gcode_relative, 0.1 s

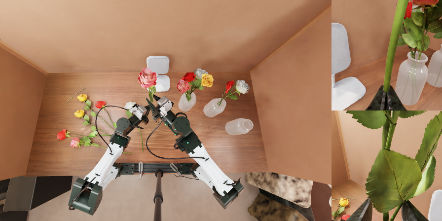R 344 34 425, 73 69 3, 69 -73 -3, 30. L 351 42 277, 72 -69 -9, -69 -72 6, 4. Camera 149 -7 998, 24 -4 -97, 1 -100 4

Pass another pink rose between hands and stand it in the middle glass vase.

T1 G91 G1 X0.0 Y0.0 Z0.0 A0.0 B0.0 C0.0 S29.6
T2 G91 G1 X0.0 Y0.0 Z0.0 A0.0 B0.0 C0.0 S0.0
